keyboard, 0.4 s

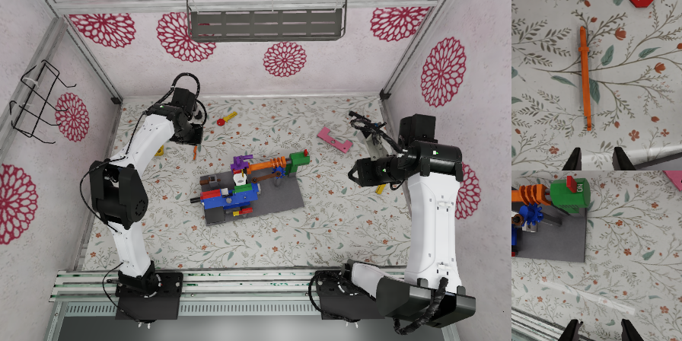R 259 637 300, -30 89 34, 94 22 24, 28. L -235 789 508, 0 95 32, 99 4 -11, 24. Camera 905, -1 90 44, 100 2 0

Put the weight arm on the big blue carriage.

R> f1 w1 L> a9 f18 s3 k1 q2
